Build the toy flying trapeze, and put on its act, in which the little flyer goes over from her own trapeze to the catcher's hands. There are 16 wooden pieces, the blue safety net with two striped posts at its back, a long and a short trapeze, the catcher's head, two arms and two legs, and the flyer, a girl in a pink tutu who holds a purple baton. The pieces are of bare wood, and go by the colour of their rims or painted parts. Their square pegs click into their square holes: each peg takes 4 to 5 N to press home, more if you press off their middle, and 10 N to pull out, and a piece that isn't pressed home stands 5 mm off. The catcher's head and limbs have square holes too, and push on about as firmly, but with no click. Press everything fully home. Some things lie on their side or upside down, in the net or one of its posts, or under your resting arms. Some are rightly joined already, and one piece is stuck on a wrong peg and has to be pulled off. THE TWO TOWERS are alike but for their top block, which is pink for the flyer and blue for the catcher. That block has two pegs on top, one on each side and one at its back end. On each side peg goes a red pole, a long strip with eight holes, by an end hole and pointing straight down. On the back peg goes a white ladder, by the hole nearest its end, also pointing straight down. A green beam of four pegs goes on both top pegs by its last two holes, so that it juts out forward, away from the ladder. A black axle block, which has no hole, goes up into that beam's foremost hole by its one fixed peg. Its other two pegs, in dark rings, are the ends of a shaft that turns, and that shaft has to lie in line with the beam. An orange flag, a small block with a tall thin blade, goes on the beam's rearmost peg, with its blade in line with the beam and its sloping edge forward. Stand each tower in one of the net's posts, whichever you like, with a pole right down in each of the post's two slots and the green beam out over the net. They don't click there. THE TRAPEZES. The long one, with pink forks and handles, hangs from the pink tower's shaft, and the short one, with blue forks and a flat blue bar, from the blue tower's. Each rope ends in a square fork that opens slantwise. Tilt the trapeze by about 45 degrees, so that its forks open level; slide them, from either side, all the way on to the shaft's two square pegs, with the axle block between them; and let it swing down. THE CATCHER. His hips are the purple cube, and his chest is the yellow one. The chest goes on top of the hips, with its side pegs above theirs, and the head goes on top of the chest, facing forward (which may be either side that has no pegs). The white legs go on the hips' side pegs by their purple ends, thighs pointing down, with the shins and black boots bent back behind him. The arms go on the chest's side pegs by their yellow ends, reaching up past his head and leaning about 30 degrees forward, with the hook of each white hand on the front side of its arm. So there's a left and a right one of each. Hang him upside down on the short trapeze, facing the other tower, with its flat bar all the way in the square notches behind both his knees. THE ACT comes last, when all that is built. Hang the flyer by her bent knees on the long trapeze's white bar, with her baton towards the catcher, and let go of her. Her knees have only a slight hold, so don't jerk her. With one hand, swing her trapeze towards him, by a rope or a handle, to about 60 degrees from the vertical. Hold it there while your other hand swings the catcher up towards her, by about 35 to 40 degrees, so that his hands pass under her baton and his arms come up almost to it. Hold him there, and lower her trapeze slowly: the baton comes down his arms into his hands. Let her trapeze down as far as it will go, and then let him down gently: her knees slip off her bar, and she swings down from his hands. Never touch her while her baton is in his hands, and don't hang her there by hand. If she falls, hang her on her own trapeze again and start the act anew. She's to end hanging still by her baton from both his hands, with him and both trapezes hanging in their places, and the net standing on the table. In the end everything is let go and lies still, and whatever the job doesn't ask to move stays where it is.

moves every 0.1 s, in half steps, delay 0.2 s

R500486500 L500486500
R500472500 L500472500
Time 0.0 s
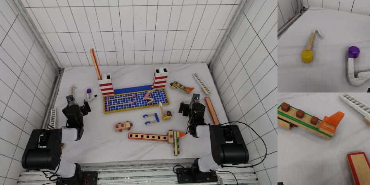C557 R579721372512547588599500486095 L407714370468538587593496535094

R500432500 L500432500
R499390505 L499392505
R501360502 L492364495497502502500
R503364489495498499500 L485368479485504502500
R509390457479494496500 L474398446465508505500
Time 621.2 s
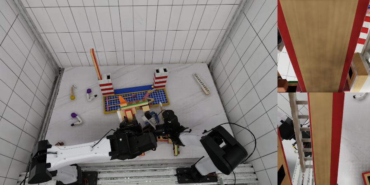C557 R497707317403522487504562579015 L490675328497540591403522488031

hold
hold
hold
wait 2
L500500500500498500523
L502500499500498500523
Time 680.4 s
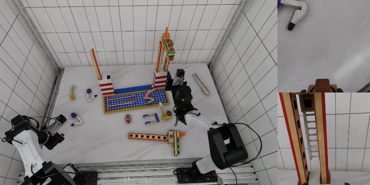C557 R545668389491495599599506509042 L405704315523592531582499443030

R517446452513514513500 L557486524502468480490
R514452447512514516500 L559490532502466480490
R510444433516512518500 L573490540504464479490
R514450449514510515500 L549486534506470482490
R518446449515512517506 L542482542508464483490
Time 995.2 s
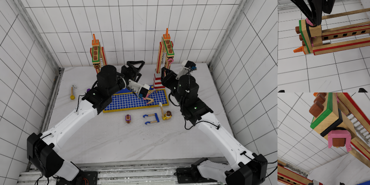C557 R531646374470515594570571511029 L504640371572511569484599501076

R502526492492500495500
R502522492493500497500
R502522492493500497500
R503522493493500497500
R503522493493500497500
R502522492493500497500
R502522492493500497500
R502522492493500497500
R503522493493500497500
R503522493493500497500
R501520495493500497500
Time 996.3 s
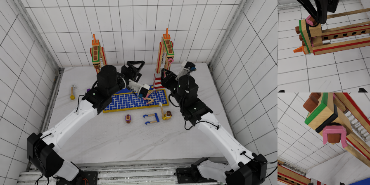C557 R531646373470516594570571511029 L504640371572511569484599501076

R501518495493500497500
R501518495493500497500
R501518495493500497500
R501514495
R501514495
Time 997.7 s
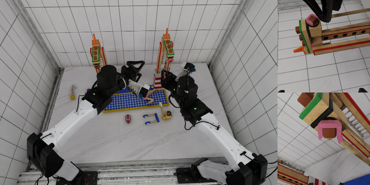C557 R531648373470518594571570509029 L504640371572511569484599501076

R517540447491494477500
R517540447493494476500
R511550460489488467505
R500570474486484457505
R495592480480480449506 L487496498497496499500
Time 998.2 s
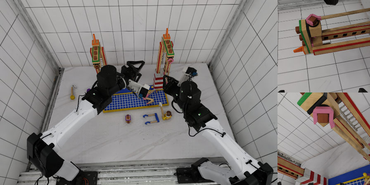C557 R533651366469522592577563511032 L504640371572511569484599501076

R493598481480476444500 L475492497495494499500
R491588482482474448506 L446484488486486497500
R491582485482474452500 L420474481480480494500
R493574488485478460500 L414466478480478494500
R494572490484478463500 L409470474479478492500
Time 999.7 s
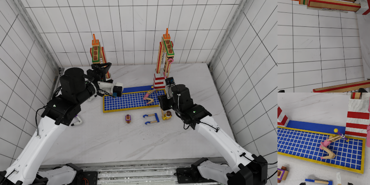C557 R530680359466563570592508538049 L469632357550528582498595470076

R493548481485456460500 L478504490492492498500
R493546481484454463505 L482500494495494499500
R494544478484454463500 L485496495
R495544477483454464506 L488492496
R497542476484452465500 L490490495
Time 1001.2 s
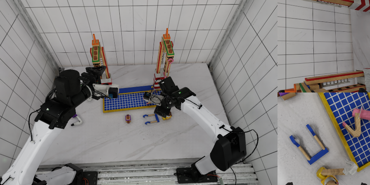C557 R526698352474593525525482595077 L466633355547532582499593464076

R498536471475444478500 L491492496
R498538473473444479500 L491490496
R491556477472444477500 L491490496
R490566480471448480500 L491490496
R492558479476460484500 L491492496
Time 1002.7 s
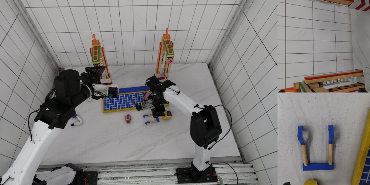C557 R521714355485599503477493597079 L466633355547532582500593464076

R507540477484496493500 L493492497
R507536477484498493500 L493494497
R507532477484498493500 L495494496
R509526476487498494500 L496496498
R509526476487498494500 L496496498
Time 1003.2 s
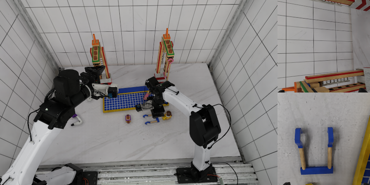C557 R520716355485599503477493597079 L465633355547532583500593464076

R509526473484498493500 L496496498
R509524473484498493500 L496496498
R510522475484498493500 L496496498
R509522473484498493500 L496496498
R509522473484498493500 L496496498
R509522473484498493500 L499496498
R509522473484498493500
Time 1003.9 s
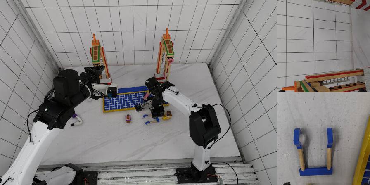C557 R520717355485599504477493597079 L465632355546532583500593464076

R510522475484498493500
R509520476487498494500
R507514481491498496500
R504508484492498498500
R505508485492498498500
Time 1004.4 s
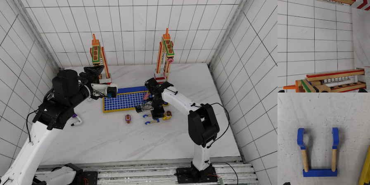C557 R521718353487599500476497597079 L465632355546531583501593464076

R505508485492498498500
R505508485493498497500
R505508485493498497500
R505508485493498497500
R506508487493498497500
R506508487493500497500
R504506488495500499500
R504506488495500499500
R505506490495500499500
R504506491
R504506491
R504506491
R504506491
R504506491
R504504491
R503502493
R501502495
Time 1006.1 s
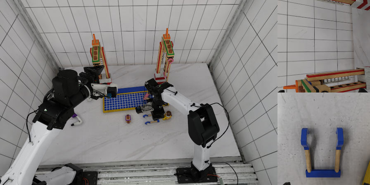C557 R521719352488599499476498597079 L465632355546531583501593464076

hold
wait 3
R496512498
R496522498
R493538500
R489542505
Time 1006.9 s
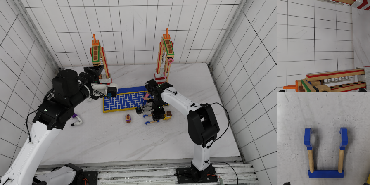C557 R522721351489599496476501597079 L465632355546531583501593464076

R486536508503498505500
R484528512506500506500
R482522513506500506500
R485514514506500506500
R486514511505500504500
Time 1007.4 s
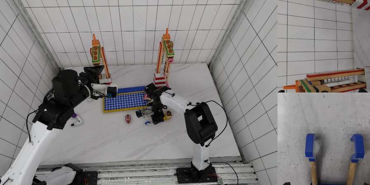C557 R522728350489599495475502597079 L465632355546531583501593464076

R489514509505500504500
R488516507
R488518507
R488520507
R489514509
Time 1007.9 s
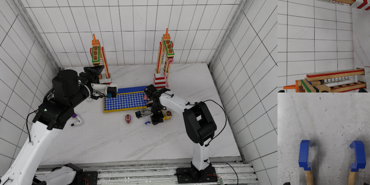C557 R521731350488599496475501597079 L465632355546531583501593464076

R491508508
R490502511
R491500508
R493500507
R493500507
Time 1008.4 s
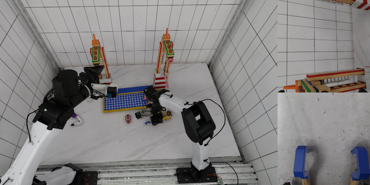C557 R521732350488599496475501597079 L465632355546531583501593464076

R493500507
R493500507
R493500507
R493500507
R493500504
R495500503
R497500502
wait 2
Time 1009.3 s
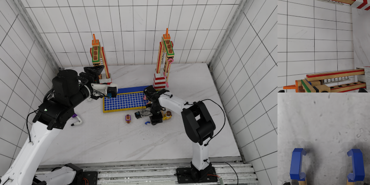C557 R520732351487599497475499597079 L465632355546531583501593464076

R498500501500502500460
R498500501500502500460
R498500501500502500460
R498500501500500500460
R498500501500500500460
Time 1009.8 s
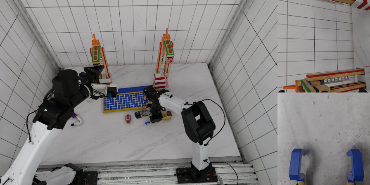C557 R520732351487599497475499597053 L465632355546531583501593464076

R498500501500500500460
R498486501
R498470501
R500440500
R500414500499502503490
R501400497
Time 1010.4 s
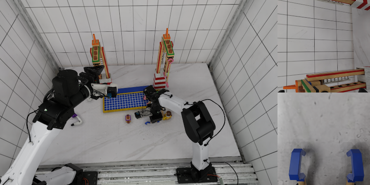C557 R519730351488599496475500597053 L465632355546531583501593464076

R496390490498508513490
R492380486496514521490
R489382486494516525490
R479384489494522532490 L488500500501496497500
R475388494493526539490 L476502498500494496500
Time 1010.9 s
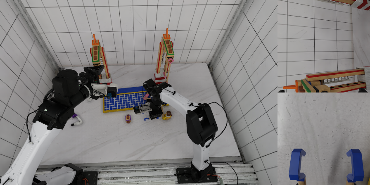C557 R516714351479598495479501598053 L465632355546531583501593464076

R470392497492530545490 L460514496503484486492
R463388504494532548490 L447526490505476478492
R455388511496532551490 L454530486512472469489
R452386518500532554490 L461516493519468462493
R448384527502530557490 L474506500526468458492
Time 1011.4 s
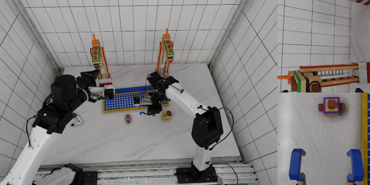C557 R510700351456590494497505600053 L458640353539529588512593464064

R447380532505530558490 L485500502530470453495
R447376537506528560490 L496492498534474451493
R446374538507526561490 L498482492536476448495
R449370538507524561490 L499474487537480445493
R450370537507522561490 L500470481536482443495
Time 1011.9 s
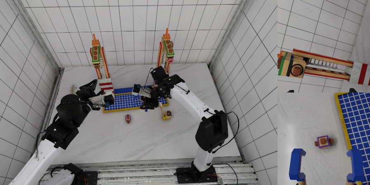C557 R500686355431573502513509599053 L458648352530510595537590478053

R465396526508516547490 L495466484529486456500
R466394525510514548490 L495468480527488456500
R465386524512512551490 L493474474526488451500
R472394519513510544490 L496484474520492460500
R469380519516508549490 L498488471519494458493
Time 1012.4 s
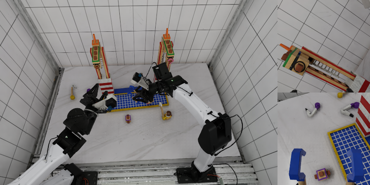C557 R493676360417555508520516597053 L461647349525492596557582492049

R464370515518506552490 L495486468520494453493
R470386509518504545490 L494492471517496459500
R466376502520502549490 L496496467514498458500
R465366496522500555490 L494496464513498452500
R475380494521500546490 L496500470511500460500
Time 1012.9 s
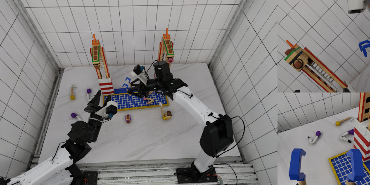C557 R487665363407535513521520596053 L463649344522479595573568498043

R473370486524498551490 L496506467510502459500
R473364479526498554490 L495506465510502454500
R479380478524498546490 L493504469508502463500
R482380471525498548490 L495504473506504464500
R488382470526500547490 L491498477506504464500
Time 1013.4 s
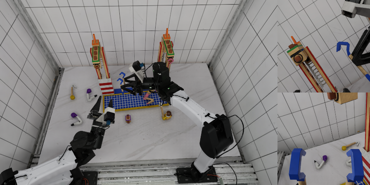C557 R478654361401511512514522596053 L466651337519470593588548498043

R490390469525500545490 L495506477504504465500
R499402475523502538490 L497508483502504476500
R504408479522504536490 L496500493501502478500
R506422482520504532490 L497496502503502482500
R503432482518504529490 L506500506502504485500
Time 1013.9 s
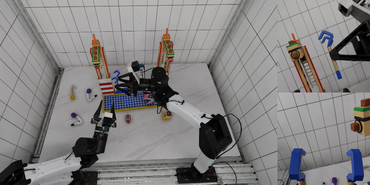C557 R474645356401493508506519598053 L466651334516465592595532496043

R503436482517506527490 L509498506502506487500
R504446488515506524490 L504492502503506489500
R505454492511508522490 L503484505504504491500
R504456495510508520490 L504482510503504493500
R501462495509508518490 L504482514
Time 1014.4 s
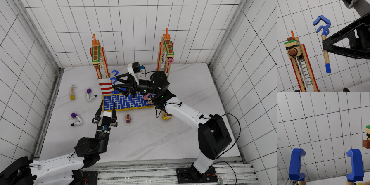C557 R473641353401484505503516599053 L468652335515465592596526494043

R502466499509508515490 L504488510
R505470504508508514490 L507496507
R508474509507510512490 L508502505
R510474508506510510490 L508502505
R510474508506510510490 L507500503
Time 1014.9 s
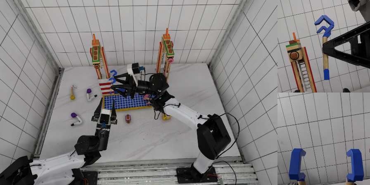C557 R472640351402480504501515599053 L468650337514463592597523494043

R511474507506510510490 L507500503
R510474505506510510490 L505500504
R510474505506510510490 L505500504
R510472505508508509490 L507500503
R510472505508508509490 L505500501
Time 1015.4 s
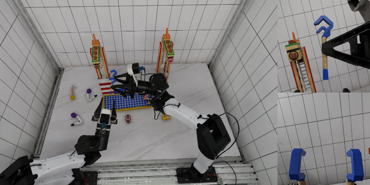C557 R472640352402480505502515599053 L468650337514463592597523494043

R510470505508508509490 L505500501
R510470505508508509490 L505500501
R510470505508508509490 L505500501
R510470505508508509490 L504500502
R510470505508508509490 L504500502
R510472505508508509490
R517452501511510514490
R524436497515512517490
R523442495514510515490
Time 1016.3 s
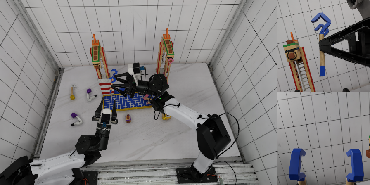C557 R472638352403478507504513599053 L468650337516464592597524493043

R519448493510508513490
R514466492507504507490
R509478492504502502490
R507488493503498501490
R505492492500498500490
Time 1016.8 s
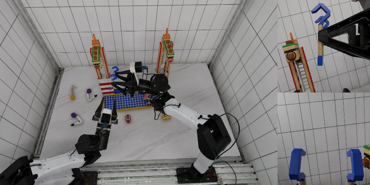C557 R473635353404474510507511599053 L469650337516464592597525493043

R503498493499496498490
R501504495498496497490
R499508494497496495490
R498508497497496495490
R500508496497496495490
R500504496
R500504496
